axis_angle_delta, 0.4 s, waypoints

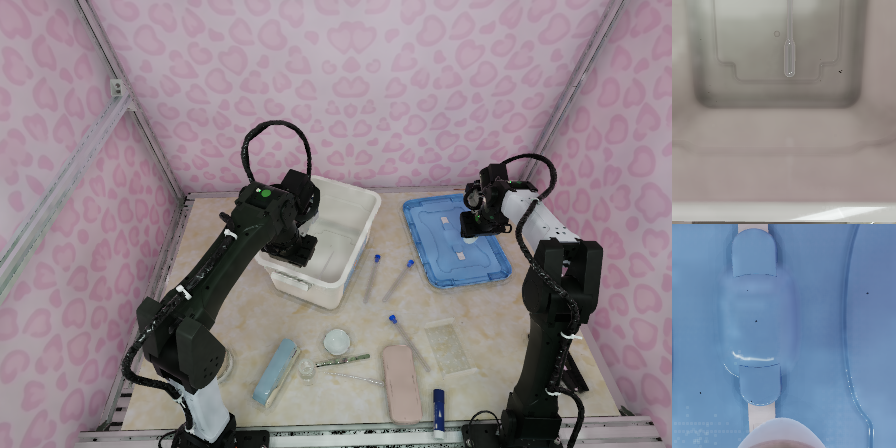R 490 -326 95, 30 2 -95, 10 -100 1, 43. L 333 141 220, 19 -9 -98, -41 -91 0, 26. Camera -112 52 885, 63 0 -77, -2 -100 -2

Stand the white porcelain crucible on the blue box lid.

right position: 3.9 -3.2 -1.2; rotation: 0.26 -0.66 0.71 3.1; gripper: 0.0
left position: 0.0 0.0 0.0; rotation: -0.43 -0.90 -0.01 0.1; gripper: 2.6
